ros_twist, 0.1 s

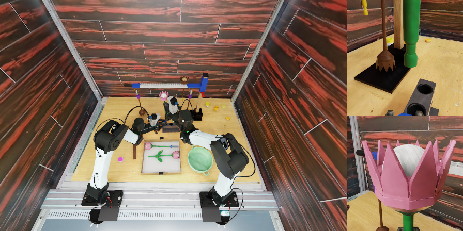R 442 -10 274, 80 59 8, 59 -81 1, 8. L 443 -2 97, 45 -89 -4, -89 -45 0, 19. Camera -112 -47 859, 63 -2 -78, 0 -100 2

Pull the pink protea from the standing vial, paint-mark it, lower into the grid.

right_twist: {linear: {x: 0.004, y: -0.001, z: -0.002}, angular: {x: 0.00, y: 0.00, z: 0.00}}
right_gripper: {position: 0.005}
left_twist: {linear: {x: 0.000, y: 0.000, z: 0.000}, angular: {x: 0.00, y: 0.00, z: 0.00}}
left_gripper: {position: 0.014}
